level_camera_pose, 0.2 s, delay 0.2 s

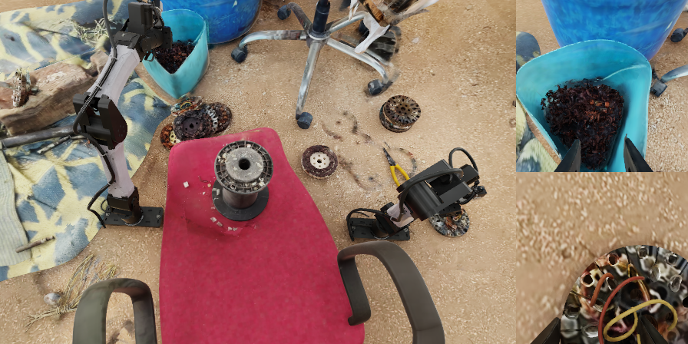R 672 1021 355, 55 83 -4, 6 -8 -100, 59. L -321 750 889, 12 55 82, 99 -1 -13, 34. Camera 1043, 0 90 43, 100 0 0
R668755339555583496506492400059 L420687472512555582599499487034

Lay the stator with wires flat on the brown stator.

R670748340558581498504495400019
